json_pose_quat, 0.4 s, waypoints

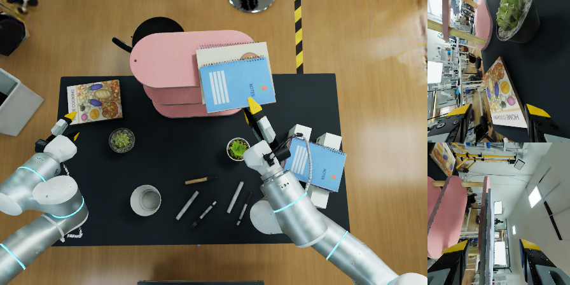R 903 -159 398, 86 52 -1, 1 0 100, 89. L 918 473 100, 75 -25 -61, -58 20 -79, 90. Camera 645 -67 1207, 18 0 -98, 2 -100 0
{"right": {"position": [0.903, -0.159, 0.398], "rotation": [0.345, 0.350, 0.619, 0.613], "gripper": 0.089}, "left": {"position": [0.918, 0.473, 0.100], "rotation": [0.257, -0.523, 0.730, -0.356], "gripper": 0.090}}

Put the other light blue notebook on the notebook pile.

{"right": {"position": [0.909, -0.145, 0.390], "rotation": [0.345, 0.347, 0.619, 0.614], "gripper": 0.090}, "left": {"position": [0.918, 0.474, 0.099], "rotation": [0.255, -0.523, 0.729, -0.360]}}
